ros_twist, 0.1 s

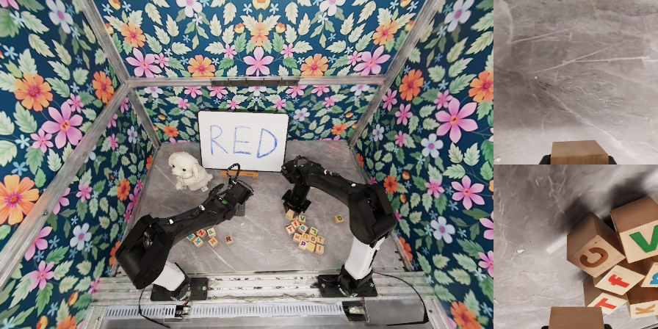R 259 -130 80, -22 12 -97, -62 -78 4, 29. L 294 112 87, 50 -5 -86, -6 -100 2, 30. Camera -100 61 875, 62 -1 -79, -2 -100 0

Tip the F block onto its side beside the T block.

right_twist: {linear: {x: 0.004, y: -0.020, z: -0.001}, angular: {x: 0.01, y: 0.01, z: -0.02}}
right_gripper: {position: 0.000}
left_twist: {linear: {x: 0.059, y: -0.128, z: -0.003}, angular: {x: 0.00, y: 0.00, z: 0.00}}
left_gripper: {position: 0.000}
